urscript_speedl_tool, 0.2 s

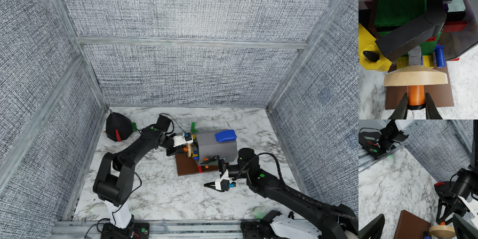R 127 710 278, -97 24 -1, -18 -71 68, 91. L 39 773 431, 69 72 8, 9 3 -100, 23. Camera 900, 2 78 63, 100 -3 0

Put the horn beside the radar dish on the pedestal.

speedl(in_tool([0.000, 0.000, 0.000, 0.00, 0.00, 0.00]), a=5) # right
rq_move(2) # right
speedl(in_tool([0.000, 0.000, 0.001, -0.02, 0.02, 0.02]), a=5) # left
rq_move(142) # left
